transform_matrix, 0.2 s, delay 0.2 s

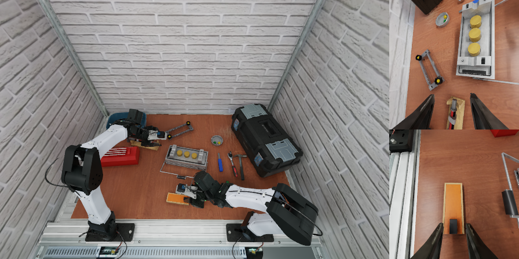R 141 -26 56, 12 68 -72, 99 -14 4, 37. L 418 126 140, 26 -61 -75, -91 10 -40, 51. Camera -123 -59 886, 64 0 -77, 0 -100 1
right matrix: 0.070 0.990 0.123 0.141 0.721 -0.135 0.680 -0.026 0.690 0.041 -0.723 0.056; gripper: 0.037
left matrix: -0.320 -0.910 0.264 0.418 -0.787 0.100 -0.609 0.126 0.528 -0.402 -0.748 0.140; gripper: 0.051

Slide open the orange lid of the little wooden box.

right matrix: 0.070 0.990 0.122 0.141 0.721 -0.135 0.680 -0.026 0.690 0.040 -0.723 0.056; gripper: 0.036
left matrix: -0.396 -0.867 0.303 0.377 -0.655 0.036 -0.754 0.090 0.643 -0.497 -0.583 0.166; gripper: 0.057
